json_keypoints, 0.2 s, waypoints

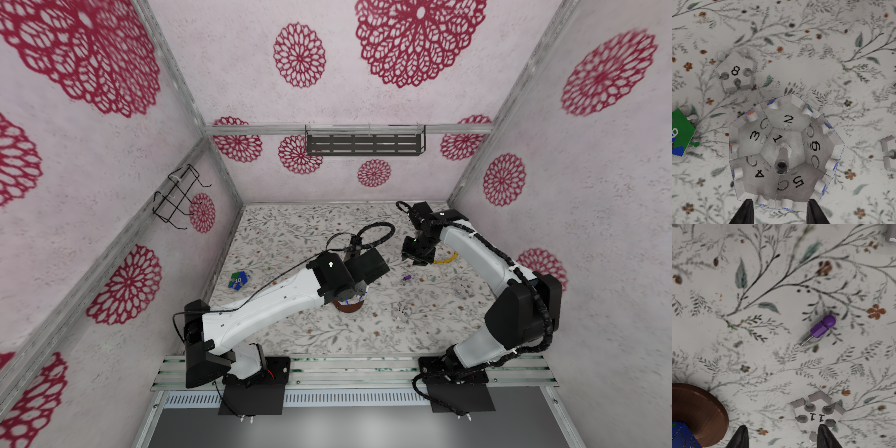R 312 -205 150, 9 9 -99, -40 -91 -12, 38. L 216 18 228, 52 -12 -84, -25 -97 -1, 30. Camera -56 59 799, 64 0 -77, 0 -100 0
{"right": {"points": [301.7, -216.1, 268.9, 323.7, -178.7, 153.4, 300.5, -231.2, 146.4]}, "left": {"points": [153.3, 32.6, 329.8, 209.6, -6.3, 228.1, 221.9, 42.0, 228.7]}}

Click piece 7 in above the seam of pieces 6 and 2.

{"right": {"points": [316.9, -246.8, 254.5, 330.9, -230.7, 133.9, 309.0, -274.8, 135.5]}, "left": {"points": [153.3, 32.6, 329.8, 209.5, -6.6, 228.1, 222.0, 42.3, 228.7]}}
